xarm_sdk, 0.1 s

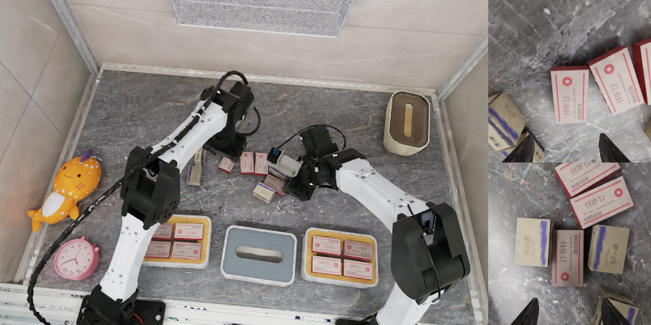R 358 -81 64, 17 36 -92, 91 -41 1, 56. L 423 103 65, 1 1 -100, -33 -95 -2, 57. Camera -25 29 917, 45 2 -89, 9 -100 2
right.set_servo_cartesian([357.7, -80.9, 64.0, 179.4, -23.7, 66.3])
right.set_gripper_position(506)
left.set_servo_cartesian([423.1, 102.8, 64.5, -179.0, -0.2, -19.0])
left.set_gripper_position(511)

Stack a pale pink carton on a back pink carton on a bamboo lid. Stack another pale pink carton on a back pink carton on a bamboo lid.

right.set_servo_cartesian([354.5, -76.1, 30.3, 179.8, -22.9, 66.1])
left.set_servo_cartesian([424.5, 102.2, 33.5, -179.0, -0.2, -19.0])
left.set_gripper_position(504)
